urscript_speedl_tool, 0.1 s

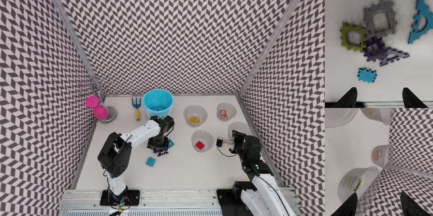R 392 736 381, 7 48 87, 2 -87 48, 64. L -35 807 339, -5 100 -8, 99 4 -14, 67. Camera 892, -1 78 63, 100 1 0

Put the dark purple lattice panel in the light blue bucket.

speedl(in_tool([0.000, 0.000, 0.000, 0.00, 0.00, 0.00]), a=5) # right
rq_move(80) # right
speedl(in_tool([0.033, 0.034, -0.018, -0.06, 0.01, -0.49]), a=5) # left
rq_move(68) # left
